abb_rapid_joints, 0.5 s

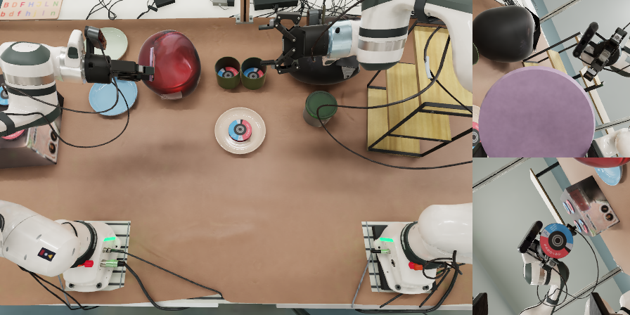R joints -14 6 45 -120 100 120 -6, 479 -28 429, -1 99 -11, -52 -10 -85, 89. L joints -24 -13 21 -143 -78 110 63, 443 266 362, 7 -95 -29, -40 -29 87, 87. Camera -37 23 1038, 32 1 -95, 0 -100 -2
T_ROB_R: MoveAbsJ [-14.3,5.8,44.8,-120.4,99.6,120.5,-6.2], vmax, fine, tool0;
T_ROB_R: g_MoveTo 88.6;
T_ROB_L: MoveAbsJ [-23.6,-13.3,20.6,-143.3,-78.2,109.7,63.0], vmax, fine, tool0;
T_ROB_L: g_MoveTo 87.2;

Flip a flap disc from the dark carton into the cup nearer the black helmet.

T_ROB_R: MoveAbsJ [-9.2,12.4,46.8,-119.1,109.0,123.8,-17.7], vmax, fine, tool0;
T_ROB_L: MoveAbsJ [-28.4,-2.3,17.6,-136.3,-92.8,103.8,71.7], vmax, fine, tool0;
T_ROB_L: g_MoveTo 71.3;
